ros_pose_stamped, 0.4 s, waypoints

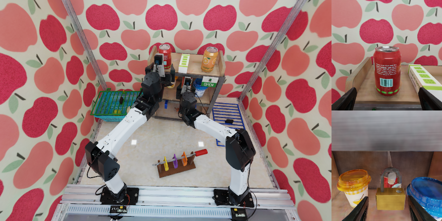R 524 -50 335, 99 -11 8, -11 -99 1, 59. L 474 85 493, 98 -12 16, -12 -99 0, 88. Camera -94 55 867, 62 1 -78, 2 -100 0
right_pose: {position: {x: 0.5240, y: -0.0501, z: 0.3345}, orientation: {x: 0.678, y: -0.033, z: 0.733, w: 0.043}}
right_gripper: {position: 0.0591}
left_pose: {position: {x: 0.4740, y: 0.0845, z: 0.4931}, orientation: {x: 0.648, y: -0.039, z: 0.759, w: 0.045}}
left_gripper: {position: 0.0879}

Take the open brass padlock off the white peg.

right_pose: {position: {x: 0.5254, y: -0.0513, z: 0.3367}, orientation: {x: 0.674, y: -0.039, z: 0.737, w: 0.033}}
right_gripper: {position: 0.0584}
left_pose: {position: {x: 0.4742, y: 0.0844, z: 0.4926}, orientation: {x: 0.648, y: -0.040, z: 0.759, w: 0.045}}
